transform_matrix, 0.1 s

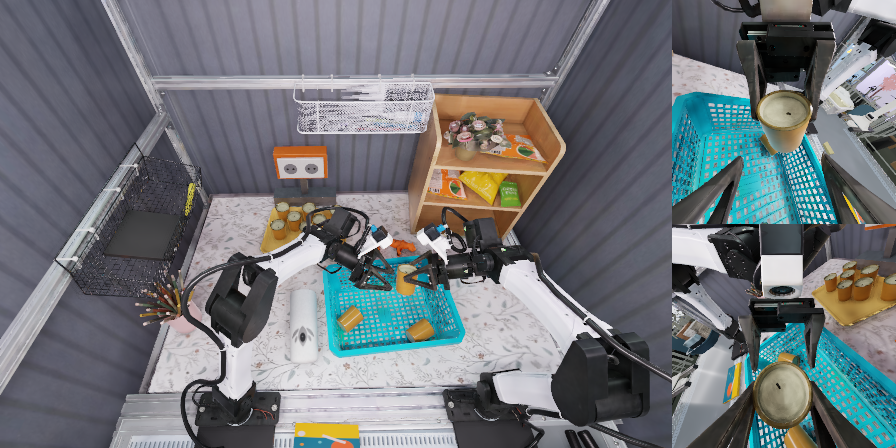R 255 -121 219, 9 92 -38, 83 -28 -48, 52. L 257 -71 191, -42 -87 -27, -84 25 49, 78. Camera -123 60 873, 63 0 -77, -2 -100 -1
right matrix: 0.545 0.833 0.095 0.255 0.271 -0.282 0.921 -0.121 0.794 -0.476 -0.379 0.219; gripper: 0.052
left matrix: 0.354 -0.837 -0.417 0.257 -0.426 0.252 -0.869 -0.071 0.832 0.485 -0.268 0.191; gripper: 0.078

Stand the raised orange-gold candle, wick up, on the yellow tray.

right matrix: 0.545 0.833 0.095 0.256 0.271 -0.283 0.920 -0.121 0.793 -0.475 -0.380 0.219; gripper: 0.011
left matrix: 0.355 -0.832 -0.427 0.249 -0.399 0.278 -0.874 -0.092 0.846 0.480 -0.233 0.195; gripper: 0.079
